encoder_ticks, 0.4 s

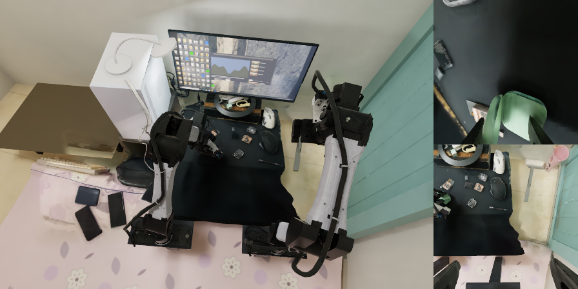R joints -14 78 98 -84 -6 -12, 274 -249 425, 45 0 -89, -1 -100 0, 92. L joints -11 131 67 -4 15 117, 434 72 35, 33 -32 -89, -67 59 -45, 42. Camera -131 8 1062, 48 3 -88, 7 -100 1
1891,2934,3160,1087,1985,1914,92,1923,3538,2814,2003,2215,3384,42

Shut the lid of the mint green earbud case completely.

1891,2934,3160,1087,1985,1914,92,1922,3505,2810,1968,2195,3386,42
